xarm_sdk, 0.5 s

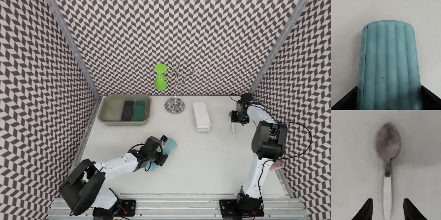R 480 -396 58, 31 -7 -95, -19 -98 1, 43. L 264 86 50, 48 -40 -78, -64 -77 0, 80. Camera -117 57 897, 63 0 -77, 0 -100 0
right.set_servo_cartesian([479.9, -395.7, 58.0, 179.5, -18.7, -10.5])
right.set_gripper_position(395)
left.set_servo_cartesian([264.4, 85.8, 50.2, 179.9, -38.8, -39.9])
left.set_gripper_position(734)

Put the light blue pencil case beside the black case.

right.set_servo_cartesian([480.0, -395.9, 58.2, 179.4, -18.8, -10.5])
right.set_gripper_position(385)
left.set_servo_cartesian([329.4, 148.4, 110.9, 179.6, -38.7, -32.6])
left.set_gripper_position(355)
